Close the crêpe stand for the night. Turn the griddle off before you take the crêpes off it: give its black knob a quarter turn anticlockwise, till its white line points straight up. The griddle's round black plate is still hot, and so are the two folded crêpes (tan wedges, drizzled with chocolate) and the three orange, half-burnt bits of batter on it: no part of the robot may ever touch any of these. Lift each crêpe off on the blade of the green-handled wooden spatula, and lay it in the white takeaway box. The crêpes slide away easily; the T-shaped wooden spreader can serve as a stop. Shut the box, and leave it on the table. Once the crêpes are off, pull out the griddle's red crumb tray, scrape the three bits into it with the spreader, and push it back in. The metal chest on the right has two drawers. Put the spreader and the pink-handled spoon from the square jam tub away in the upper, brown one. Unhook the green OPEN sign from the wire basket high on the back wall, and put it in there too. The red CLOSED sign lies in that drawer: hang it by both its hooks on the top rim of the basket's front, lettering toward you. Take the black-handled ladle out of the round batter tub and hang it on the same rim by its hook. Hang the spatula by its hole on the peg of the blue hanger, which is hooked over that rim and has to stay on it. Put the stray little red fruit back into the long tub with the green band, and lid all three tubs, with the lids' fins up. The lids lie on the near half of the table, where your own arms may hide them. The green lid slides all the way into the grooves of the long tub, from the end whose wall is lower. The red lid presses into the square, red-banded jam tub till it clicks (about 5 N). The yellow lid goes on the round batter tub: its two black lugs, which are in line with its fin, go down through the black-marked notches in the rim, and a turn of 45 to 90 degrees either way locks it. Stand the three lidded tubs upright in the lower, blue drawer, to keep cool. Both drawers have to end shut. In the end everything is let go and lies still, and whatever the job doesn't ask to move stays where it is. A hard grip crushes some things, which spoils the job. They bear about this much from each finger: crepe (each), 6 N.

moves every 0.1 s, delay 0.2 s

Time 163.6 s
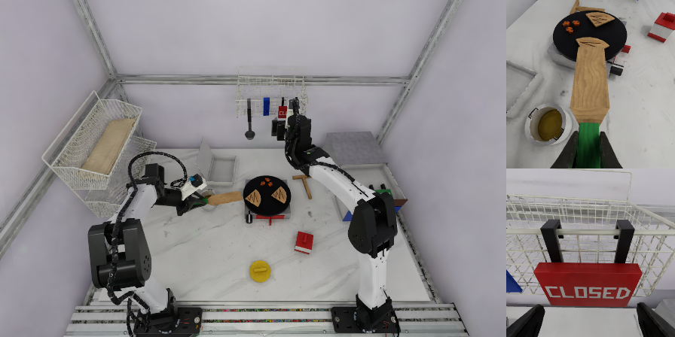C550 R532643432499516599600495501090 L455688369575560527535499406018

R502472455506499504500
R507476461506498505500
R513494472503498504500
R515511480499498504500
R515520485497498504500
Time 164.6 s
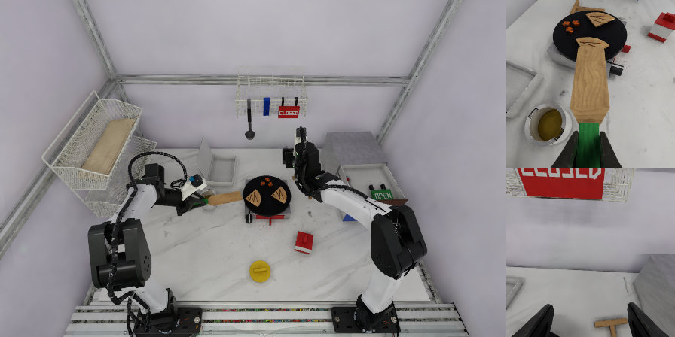C550 R540664414499531595600492504051 L455688369575560527535499406018

R512516486498495505494
R511517487498495505500
R510516487498495505500
R509516487498495505500
R510516488498496505500
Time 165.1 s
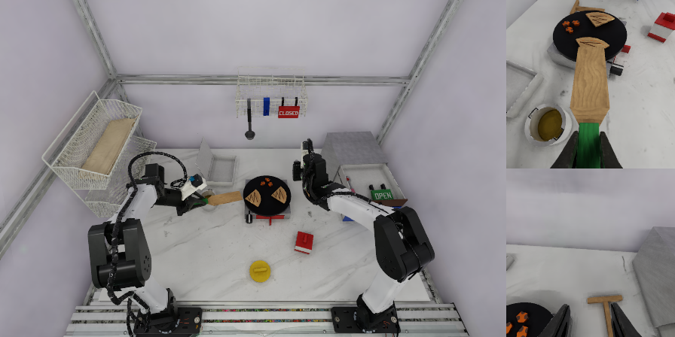C550 R548682408496543590599494508041 L455688369575560527535499406018

R510516489499496505500
R510517489499496505500
R509518490498495504500
R509520490497495504500
R508522491497495503500
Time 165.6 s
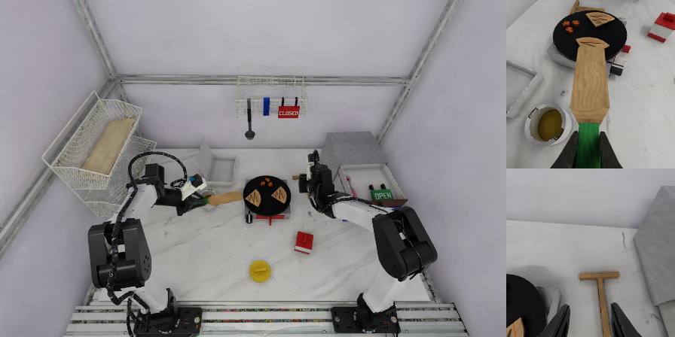C550 R554694404494551586599496510041 L455688369575560527535499406018

R503515493499495503500
R502517494498495502500
R501519495498495502500
R503522494497495501500
R502520494497496500500
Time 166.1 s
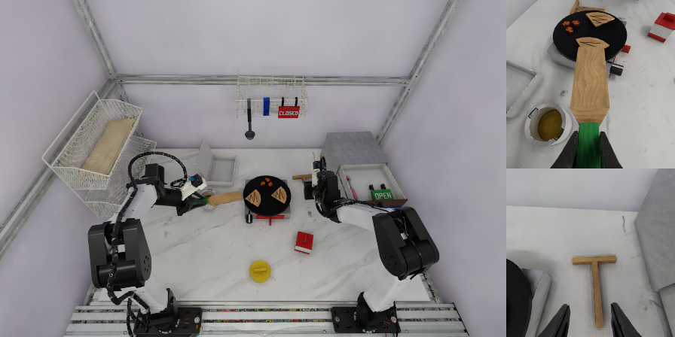C550 R558701401491555583599499512041 L455688369575560527535499406018

R500515495498496500500
R499511496499496501500
R500511496499496501500
R501512496499496500500
R500512496499496500500
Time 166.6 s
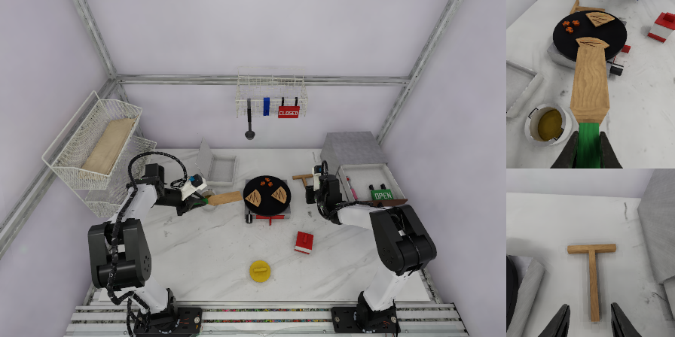C550 R560707400490558581599500513041 L455688369575560527535499406018

R499511496499496500500
R499511496499497500500
R499509496499497500500
R498506497
R497504497
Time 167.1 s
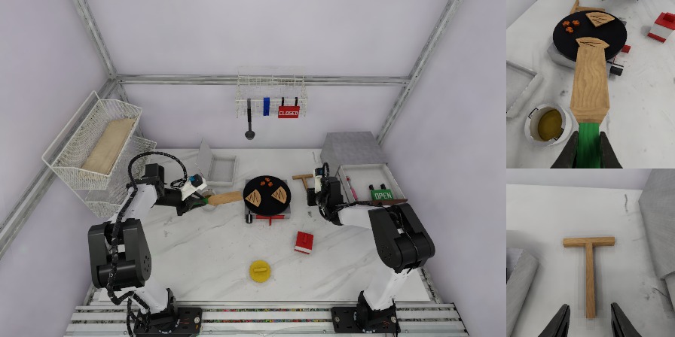C550 R562711399489560579599500514041 L455688369575560527535499406018

R497503497
R497503497
R497503497
R497503498
R498501499
hold
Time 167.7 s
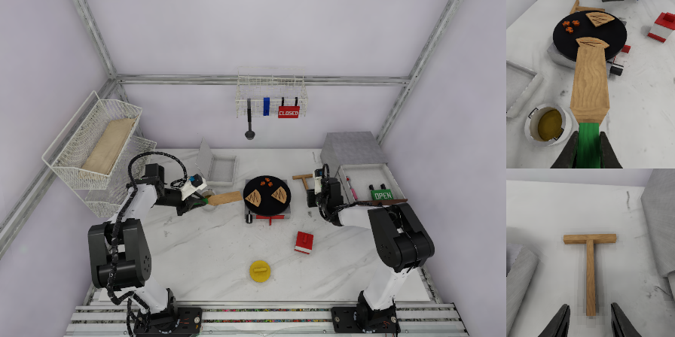C550 R561712398488560579599500515041 L455688369575560527535499406018

hold
hold
hold
R501507504
R500514507
R500520511
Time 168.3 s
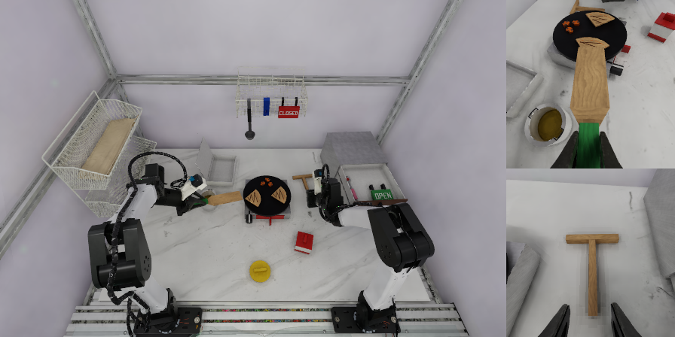C550 R561712398487560579599500516041 L455688369575560527535499406018

R499517513
R499508515503500501500
R498499517505500502500
R497494518506500502500
R497494517506500501500
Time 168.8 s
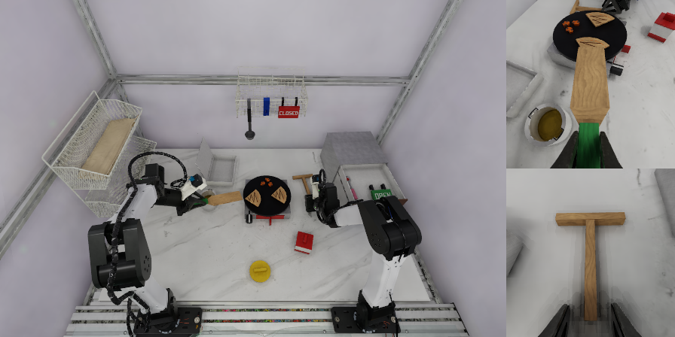C550 R561723399487564576599500516041 L455688369575560527535499406018

R497496515504500501500
R497499513503500501500
R498502512
R499502509
R499502506
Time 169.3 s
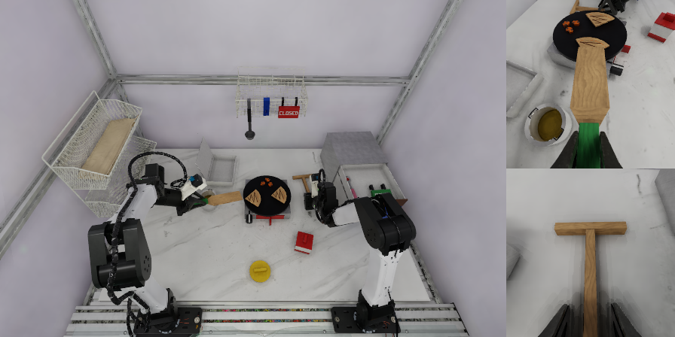C550 R561723403486559579599500516041 L455688369575560527535499406018

R500502504
R500502503
R500503503
R500502503
R500503502
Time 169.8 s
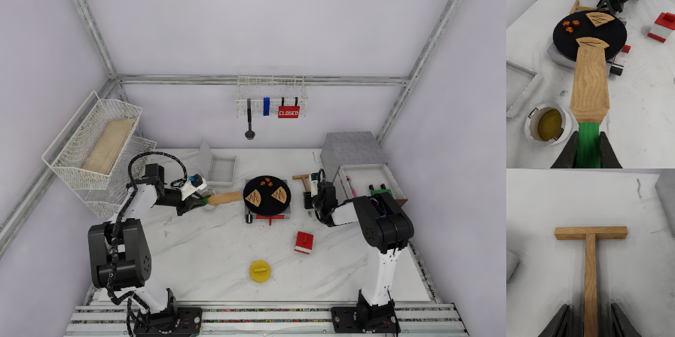C550 R560723404486558580599501517041 L455688369575560527535499406018

R500503500
R500503499
R500502498
R500503498
R500502498
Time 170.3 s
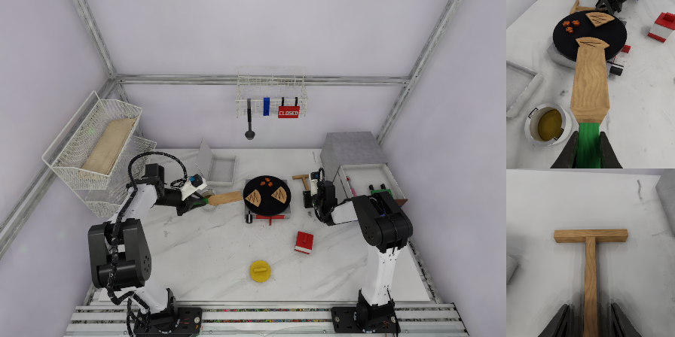C550 R560723405486559580599501517041 L455688369575560527535499406018

R500502498
R500502498
R500502498
R500502498
R500502498499500500460 L500502509500505501490
R500502498499500499460 L499504518500509502490
R500502498499500500482 L499508530501515503490
R501502498499500499489 L499509534502519503490
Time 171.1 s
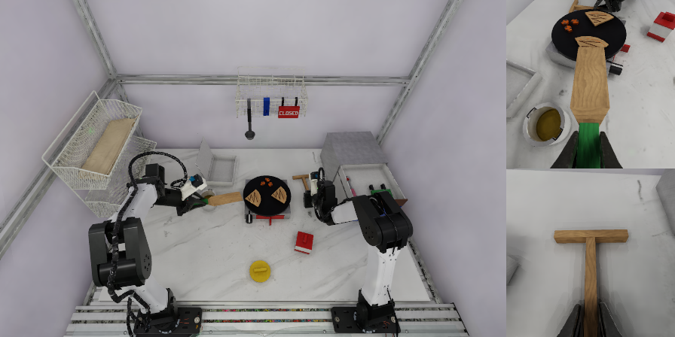C550 R560723405486559580599501517012 L455690371575561524532497405018

R501502498499500499489 L501511528502520502490
R500502498499500499489 L504513519502520502490
R501502498 L505508504501515501490
R501502498 L505501497501510501490
R501490498 L504495494501506500490
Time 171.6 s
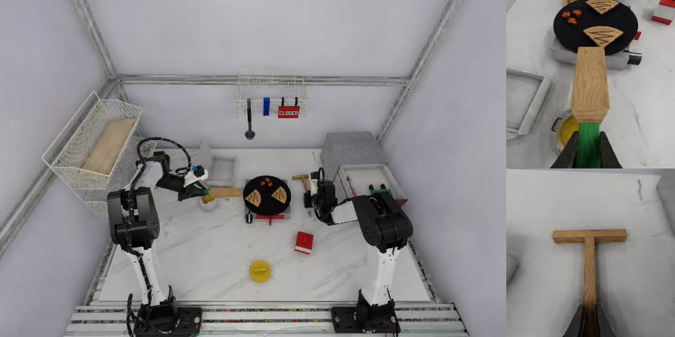C550 R560723405486559580599501517012 L454696384578562510513499401018

R501478498 L503494497501503500490
R499464499498497498490 L503494499
R497451502499494498490 L503495499
R495445508502493498490 L502495500
R491435512504487497490 L502497500
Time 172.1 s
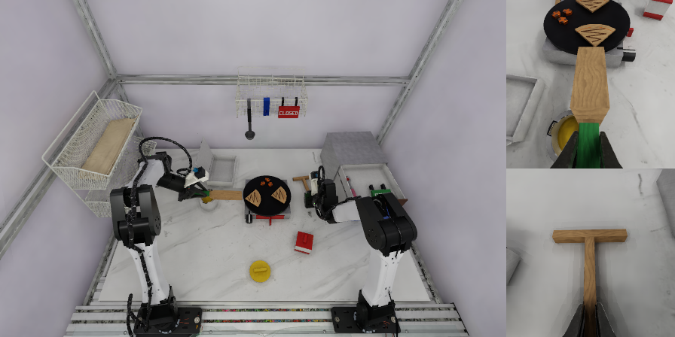C550 R561721402487566574598499518012 L454696383578562507510499400018

R489430514504483496490 L501498500
R489435513505483496490
R486436510504479496490
R484440504503476495490
R481443501502473495490
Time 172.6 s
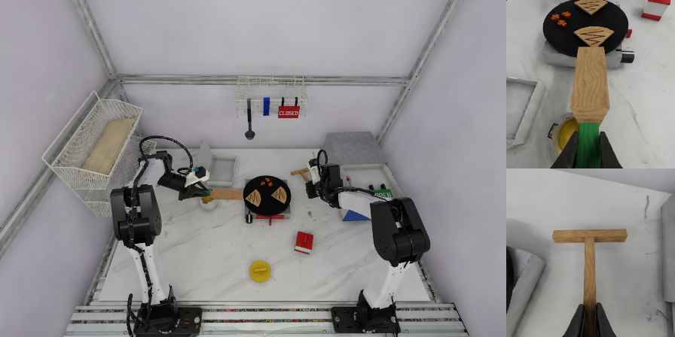C550 R558706404480571568594495533012 L454695383578562506509500400018

R480444499502471495490
R479451494502470496490
R479458491501469496490
R479471488500469497490
R478480486499468497490
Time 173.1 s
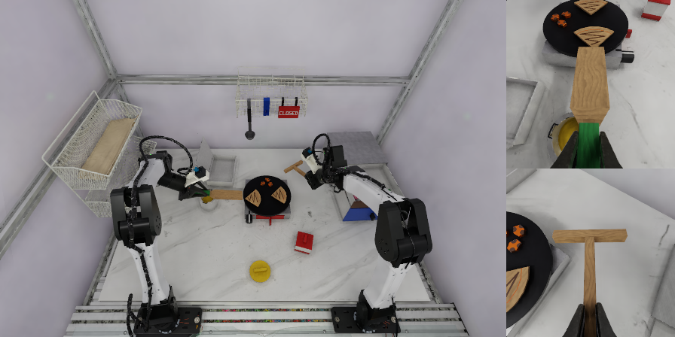C550 R553692403466577554579492561012 L454695383578562506509500400018

R477491485498468498490
R477497484498468499490
R475498483499468500490
R474495484500468501490
R472495486500468502490
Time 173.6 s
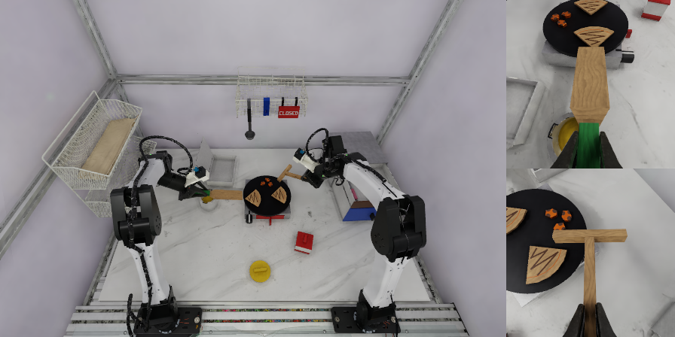C550 R547691396455583533553495585012 L454695383578562506509500400018

R470495486500467502490
R469498485500468503490
R472499485500471504490
R476498487500476505490
R481495492501483506490
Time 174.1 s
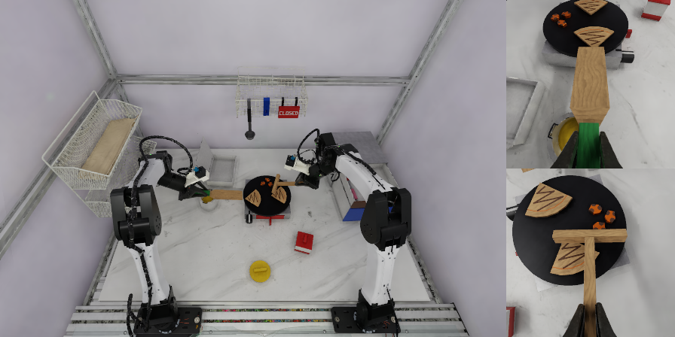C550 R540693392450586512521499598012 L454695383578562506509500400018

R482494495502486507490
R483494497502487507490
R481495499502487507490
R481496499502488507490
R481497498501488507490
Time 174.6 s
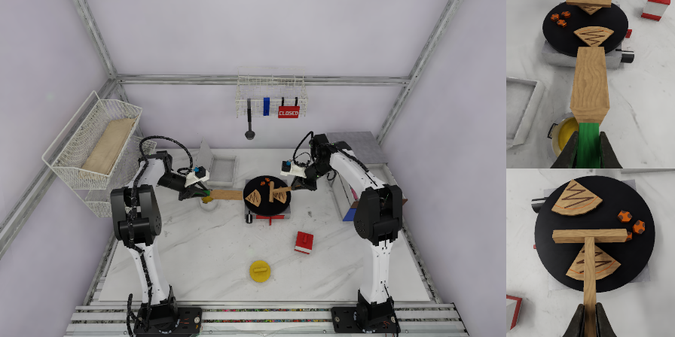C550 R537695389448585501505502600012 L454695383578562506509499400018

R482496498501489507490
R485493500502492507490
R487492500502494506490
R489491500502496506490
R489491502503497506490
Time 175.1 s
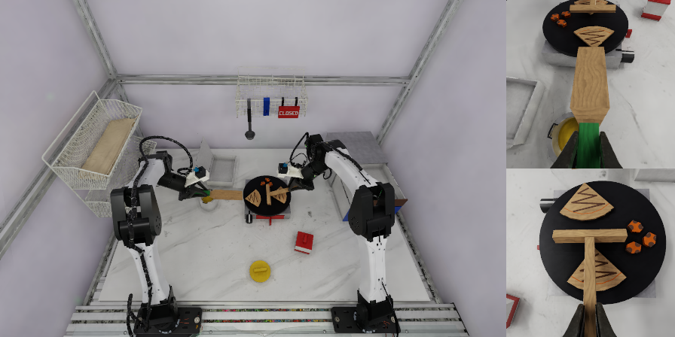C550 R535696388447585496496503600012 L454695383578562506509499400018

R489493502503497506490
R489493502502497506490
R490493502502498505490
R493495502502498504490
R496497502
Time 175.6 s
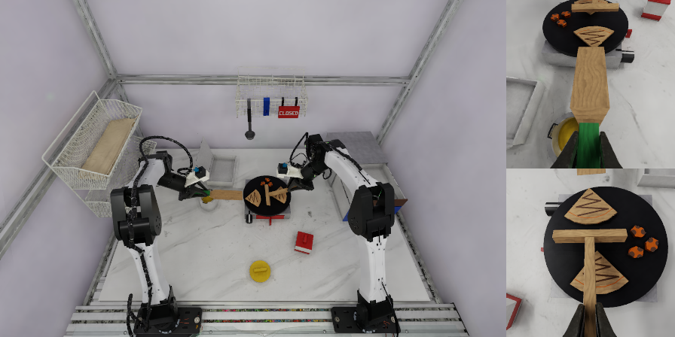C550 R533695388444583495494502600012 L454695383578562506509499400018

R499499502
R500500503
R501500502
hold
hold
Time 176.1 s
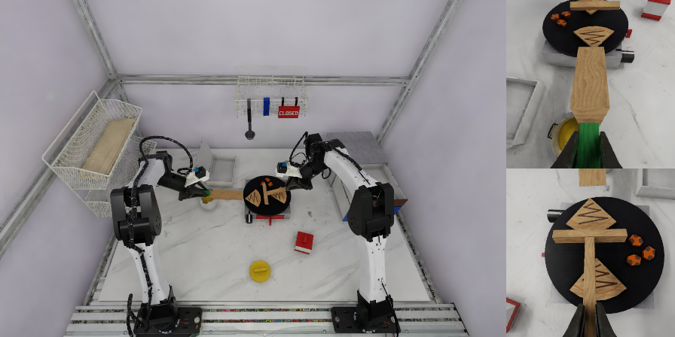C550 R532694388442582495492501600012 L454695383578562506509499400018

hold
R499506501 L499503499
R498511500 L499507499
R497514500 L498509499
R497517497 L498508501500501500490
R497515496 L497506502
R498514496 L498507502
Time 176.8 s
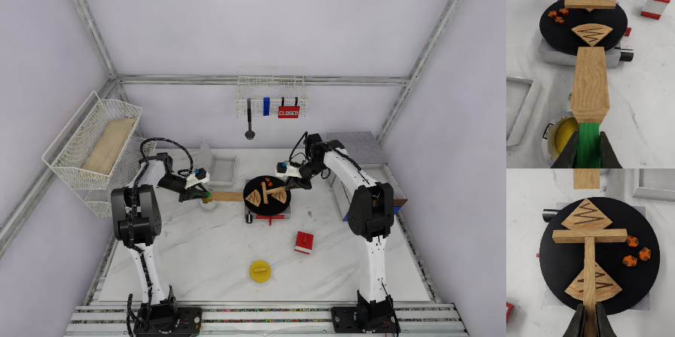C550 R531696389442581497492499600012 L455697382578562506509499400018

R499514496497500499490 L498509502
R499516496497500499490 L498511502
R499516495497500499490 L498512501
R499514495497500499490 L498511501
R499510495497500499490 L498510501
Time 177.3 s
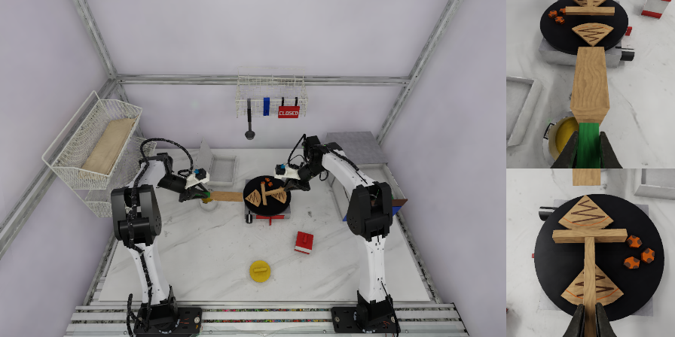C550 R531699390442581496492499600012 L455698382578562506508499400018

R499508495497501499490 L498509501
R500507495497501499490 L498509501
R500506494 L498509501
R500506494497500499490 L499509501
R500505495 L499509500
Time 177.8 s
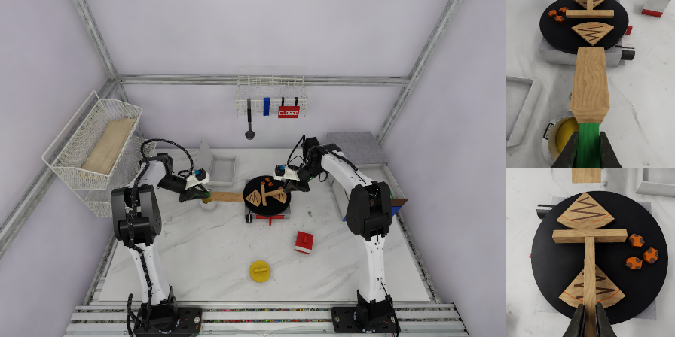C550 R531700390442581496492499600012 L455698382578562506508500400018

R500502497 L500506500
R501502497 L500503500
R501502497
R501502498
hold
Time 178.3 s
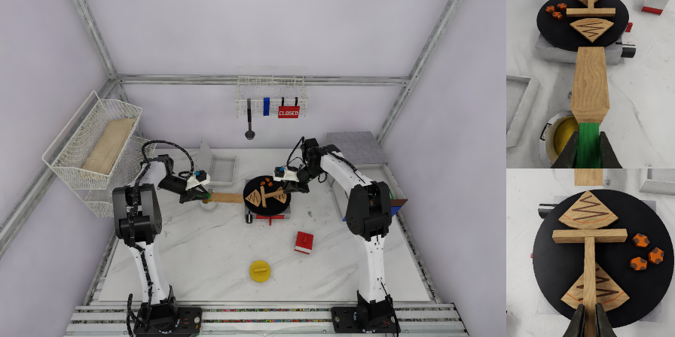C550 R530701389442582495492500600012 L455700382578562505507499400018

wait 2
L502501500
L504500500
L506500500
L508500500
L508501500
L506501501
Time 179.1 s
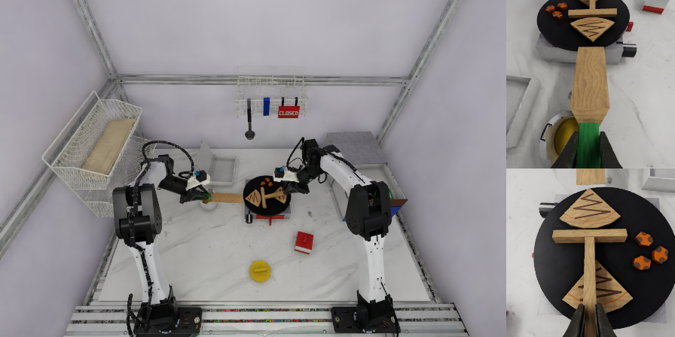C550 R530702388443582494492501600012 L456701383578562505507500400018

L504500501
L502499500
L502499500
L502499500
L502499500
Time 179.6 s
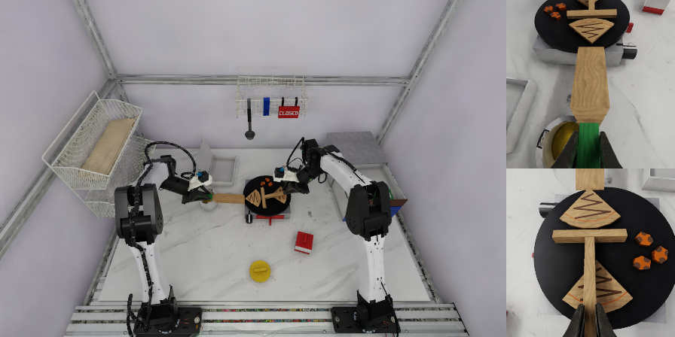C550 R530702388443582494492501600012 L456701383578562505507499400018

L502499500
L501498500
hold
L499498499
L499498499
